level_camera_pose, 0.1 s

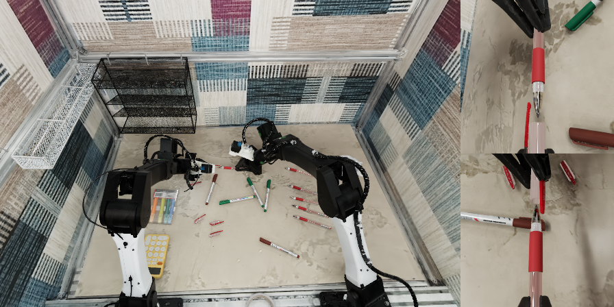R 22 800 577, -74 67 5, 9 2 100, 8. L -97 800 583, 77 52 37, -6 64 -77, 12. Camera 880, -1 78 63, 100 1 0
R506700394426567505509502600008 L476700396577552537494564423012

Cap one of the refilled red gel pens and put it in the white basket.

R503701395423564504506501600000 L476700396577552537494564423000
